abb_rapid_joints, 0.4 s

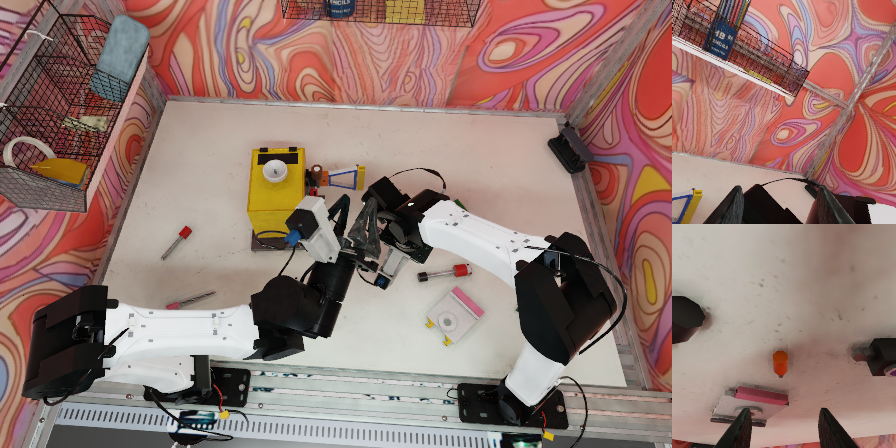R joints 42 104 73 -50 20 -110, 309 -109 61, 33 -17 -93, 50 87 1, 40. L joints -75 74 39 59 -55 -8, 226 14 344, 93 -29 23, -37 -81 46, 46. Camera -87 24 853, 48 3 -88, 6 -100 0
T_ROB_R: MoveAbsJ [41.5,104.4,72.9,-50.0,20.2,-109.9], vmax, fine, tool0;
T_ROB_R: g_MoveTo 40.0;
T_ROB_L: MoveAbsJ [-74.5,74.0,39.3,59.4,-54.6,-7.5], vmax, fine, tool0;
T_ROB_L: g_MoveTo 46.3;

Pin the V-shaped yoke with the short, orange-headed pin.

T_ROB_R: MoveAbsJ [41.2,105.2,72.5,-49.8,20.0,-110.3], vmax, fine, tool0;
T_ROB_R: g_MoveTo 40.3;
T_ROB_L: g_MoveTo 46.1;
